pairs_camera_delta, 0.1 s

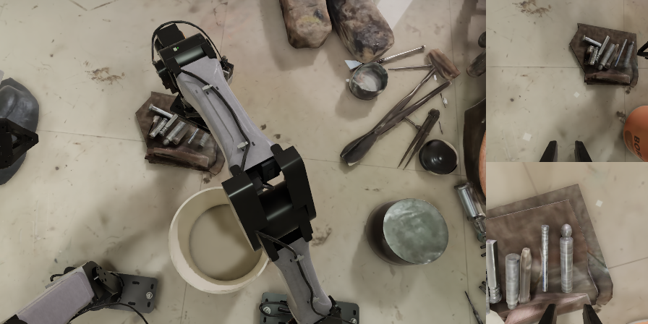R -82 -83 715, 0 26 96, 90 43 -12, 23. L -343 -38 516, 23 -15 96, 97 6 -23, 16. Camera 749, 0 -26 -97

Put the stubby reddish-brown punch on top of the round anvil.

R: position x=-2 y=+1 z=+4 rotation rx=+0.2 ry=-0.6 rz=-2.2 grip=+6 | L: position x=+0 y=+0 z=+0 rotation rx=+0.0 ry=+0.1 rz=+0.0 grip=-1
